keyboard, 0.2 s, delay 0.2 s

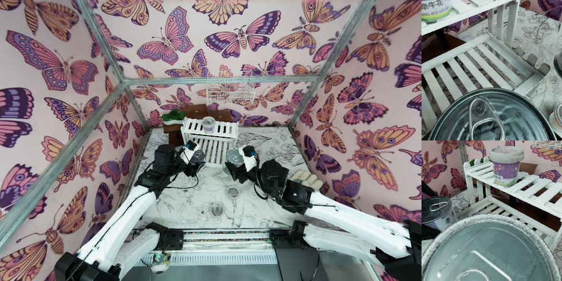R 94 501 308, -61 25 76, 78 0 62, 73. L -66 550 346, 64 46 61, 68 1 -73, 73. Camera 803, -1 77 64, 100 1 0

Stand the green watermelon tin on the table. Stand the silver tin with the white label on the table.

R> d16 f21 w5 q1 x13 L> d4 f21 s5 q1 x13
